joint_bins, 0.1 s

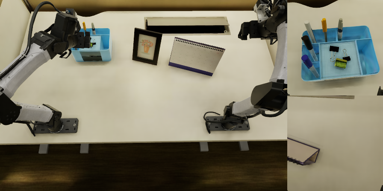R joints -12 78 99 -85 -5 -12, 277 -444 299, 46 -1 -89, 2 -100 2, 92. L joints -30 71 66 -41 -19 -18, 327 276 234, 73 -5 -68, -7 -100 -1, 91. Camera -303 12 972, 42 -2 -91, -2 -100 1

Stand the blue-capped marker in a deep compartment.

128 128 128 128 128 128 255 128 128 128 128 128 128 255
